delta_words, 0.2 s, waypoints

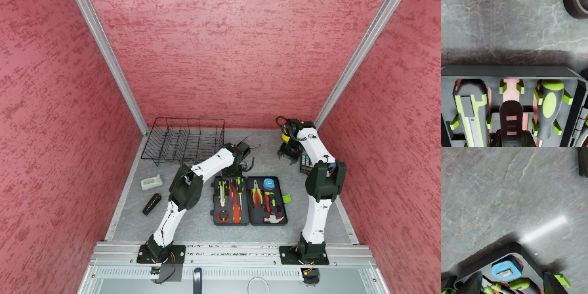R 347 771 523, 0 100 0, 81 0 -58, 55. L 63 826 446, 4 100 4, 100 -4 3, 16. Camera 898, 1 78 62, 100 -1 0

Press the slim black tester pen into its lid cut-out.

R up 1 tipaway 0 open 1 L right 1 down 15 near 2 tipnear 1 cw 1 close 16
